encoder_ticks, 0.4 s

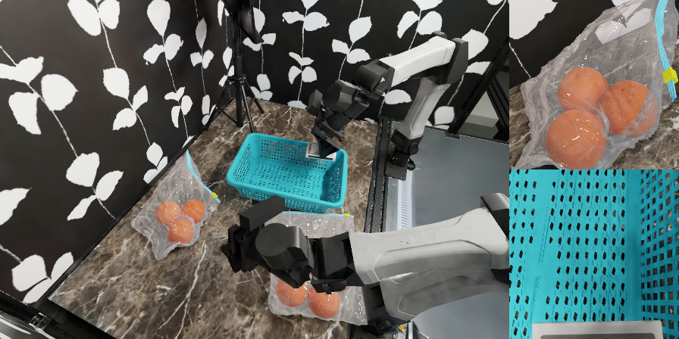R joints 48 90 77 -53 18 33, 250 -74 144, 50 10 -86, 19 -98 0, 64. L joints 21 64 34 7 35 28, 344 353 147, 91 -27 -33, -35 -91 -23, 39. Camera 169 593 677, 31 -64 -70, -90 -45 0
2591,3067,2930,1449,2248,2420,64,2285,2777,2430,2128,2444,2367,39

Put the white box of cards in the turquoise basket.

2660,3152,3021,1465,2286,2431,24,2285,2777,2430,2128,2444,2367,39
